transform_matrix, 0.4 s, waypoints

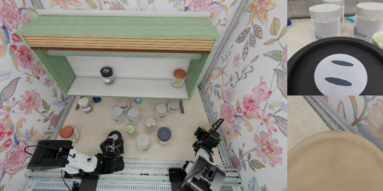R 242 -478 69, 69 -49 -54, -57 -82 0, 94. L 175 134 66, 97 -7 -24, -7 -100 -2, 94. Camera -116 -58 891, 63 2 -78, 3 -100 0
right matrix: 0.441 -0.574 0.690 0.242 -0.306 -0.819 -0.485 -0.478 0.843 0.003 -0.537 0.069; gripper: 0.094
left matrix: 0.240 -0.073 0.968 0.175 -0.037 -0.997 -0.066 0.134 0.970 -0.020 -0.242 0.066; gripper: 0.094

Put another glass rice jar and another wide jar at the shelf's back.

right matrix: 0.410 -0.581 0.703 0.248 -0.295 -0.814 -0.501 -0.482 0.863 -0.002 -0.505 0.078; gripper: 0.095
left matrix: 0.255 -0.091 0.963 0.177 -0.034 -0.996 -0.085 0.129 0.966 -0.011 -0.257 0.061; gripper: 0.095
